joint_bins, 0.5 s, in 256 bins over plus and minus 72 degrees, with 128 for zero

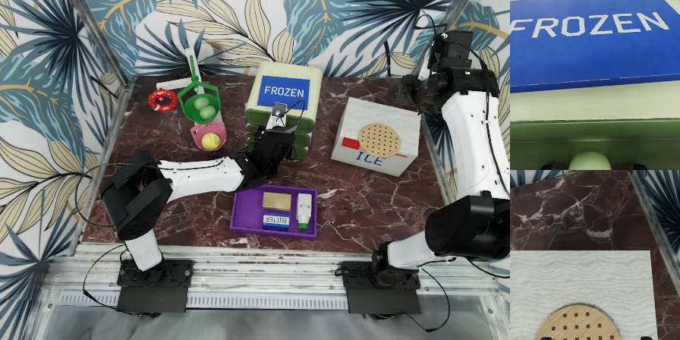R joints -6 85 91 -56 7 9, 388 -369 287, 60 -19 -77, -30 -95 -1, 50. L joints -55 102 64 13 -40 -16, 369 -34 186, 91 -20 -35, -22 -98 -2, 44. Camera -127 11 844, 48 3 -88, 1 -100 -2

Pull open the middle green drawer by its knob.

128 128 128 128 128 128 144 123 127 111 155 122 130 129
